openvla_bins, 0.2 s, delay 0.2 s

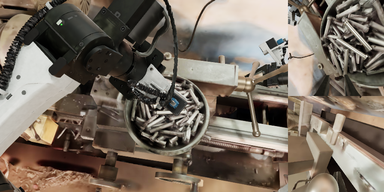R 328 -56 735, -81 4 58, 58 7 81, 0. L 22 -36 493, 45 16 88, -61 78 17, 24. Camera 713, -1 -39 -92

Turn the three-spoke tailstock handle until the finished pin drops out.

128 115 110 147 120 134 0 128 128 127 128 127 128 64
